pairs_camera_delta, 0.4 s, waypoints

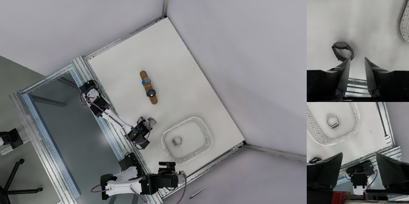R 86 407 1117, 54 4 84, 10 99 -12, 85. L -60 177 1311, 42 -26 87, 65 75 -10, 35. Camera 1397, 1 -12 -99

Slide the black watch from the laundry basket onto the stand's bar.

R: position x=-26 y=-45 z=+31 rotation rx=+0.1 ry=-9.5 rz=+0.5 grip=-1 | L: position x=-8 y=-43 z=-29 rotation rx=-1.4 ry=-2.1 rz=-6.6 grip=+49
